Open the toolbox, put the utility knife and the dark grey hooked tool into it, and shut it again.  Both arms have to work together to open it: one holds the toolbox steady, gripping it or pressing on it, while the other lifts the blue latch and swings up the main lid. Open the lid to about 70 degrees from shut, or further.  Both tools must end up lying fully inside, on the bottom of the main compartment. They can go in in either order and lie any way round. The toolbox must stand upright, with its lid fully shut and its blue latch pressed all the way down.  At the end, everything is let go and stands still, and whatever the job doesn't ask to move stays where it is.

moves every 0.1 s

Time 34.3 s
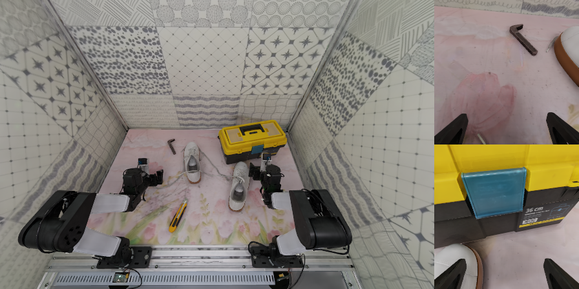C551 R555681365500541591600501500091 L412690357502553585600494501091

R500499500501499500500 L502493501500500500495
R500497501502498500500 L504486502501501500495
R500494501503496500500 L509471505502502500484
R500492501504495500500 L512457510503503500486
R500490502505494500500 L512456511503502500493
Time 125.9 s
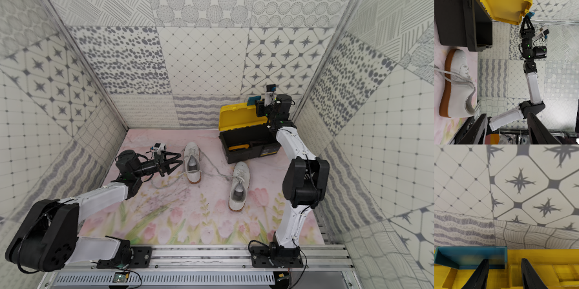C551 R552621423477518596597500523039 L458643346593504536502400504047

R501499501501500500494
R501499501501500500494
R500499501501500500494
R501499501501500500494
R500499501501500500494
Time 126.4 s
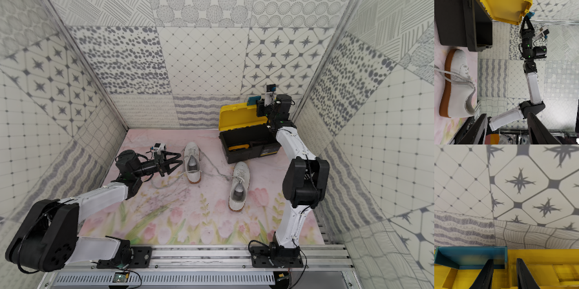C551 R552621423477518596597500523028 L458643346593504536502400504047

R501499501501500500494
R501499501501500500494
R501499501501500500494
R501499501501500500494
R501499501501500500494
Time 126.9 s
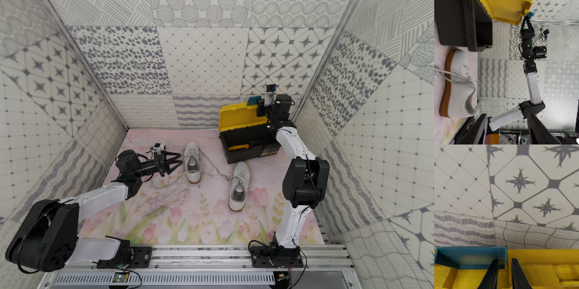C551 R552621423477518596597500523017 L458643346593504536502400504047

R500499501501500500494
R501498501501500500494
R500498500501500500495
R500497500501500500495
R500497500501500500495
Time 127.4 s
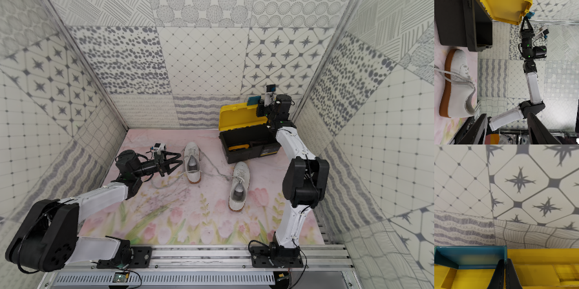C551 R552622423478518596597500523004 L458643346593504536502400504047

R500497500
R500497500
R500497500
R500497500
R500497500501499500507
R500497500
R500497500
R501497500
R501497500
R500498500
R500498500
R500498500
R500498500
R500498500
R499498500
R499498500
R499498500
R499498499
R499498499
R499498499
R499498500
R499498500
R499498499
R500498499
R499498499
R499498499
R499498500
R499498500
R499498499
R500499494502500500500
R502499488
R504501478505500501500
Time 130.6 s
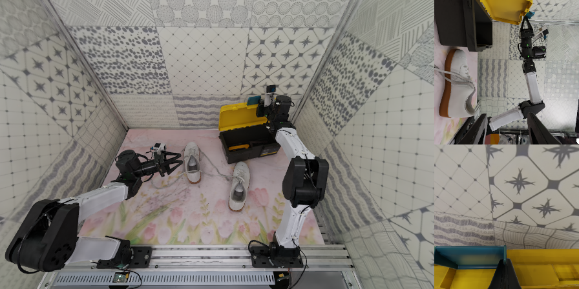C551 R553622423477515596597500523003 L458643346593504536502400504047

R506504466505500501500
R508508457505500502500
R508511454506500502500
R505508467504500501500
R505511467504500501500
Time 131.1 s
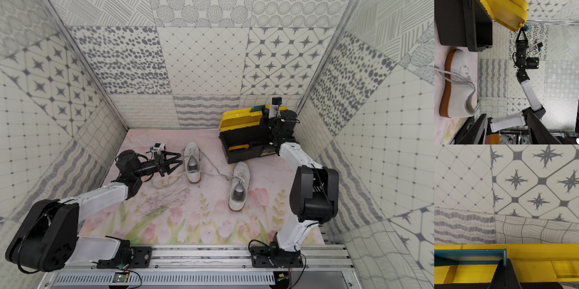C551 R556625410477506597597500523003 L458643346593504536502400504047

R506514465505500501500
R505512468503500501500
R505516468502500501500
R505519467503500501500
R504517469
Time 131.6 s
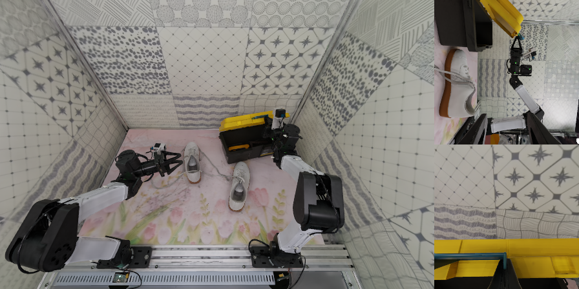C551 R559631399477500597597501523003 L458643346593504536502400504047

R504521469498500499528
R504524469496500499528
R504520473496500499516
R505521473496500498500
R505521473497500497500
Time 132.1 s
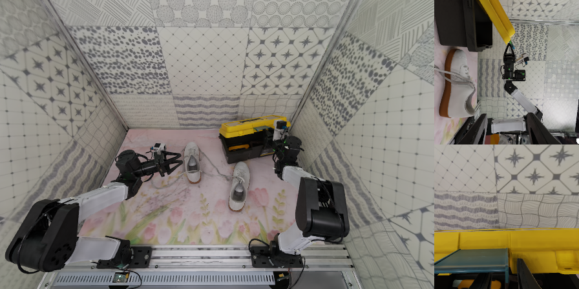C551 R560642390477506597597503523030 L458643346593504536502400504047

R504518475497500497500
R504522476497500496500
R503525477497500496500
R502520479498501496500
R502523481496501496500
